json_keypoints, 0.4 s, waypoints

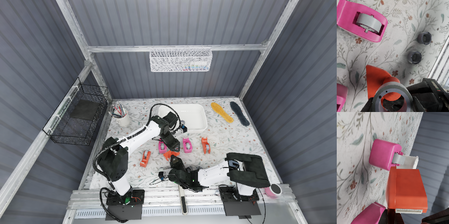R 188 42 81, 87 32 -39, 31 27 91, 9. L 220 25 139, -16 -43 -89, -82 -45 37, 42. Camera -121 66 886, 63 0 -77, -2 -100 -1
{"right": {"points": [83.9, 3.8, 127.8, 183.4, 38.1, 68.4, 192.2, 46.0, 94.6]}, "left": {"points": [240.0, 76.3, 245.9, 194.9, 11.3, 150.5, 245.5, 39.0, 127.8]}}

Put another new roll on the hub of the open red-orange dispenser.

{"right": {"points": [84.0, 3.9, 127.9, 184.8, 39.4, 72.5, 190.9, 44.9, 90.8]}, "left": {"points": [239.9, 72.8, 234.0, 210.7, 19.6, 130.0, 226.9, 28.9, 122.6]}}
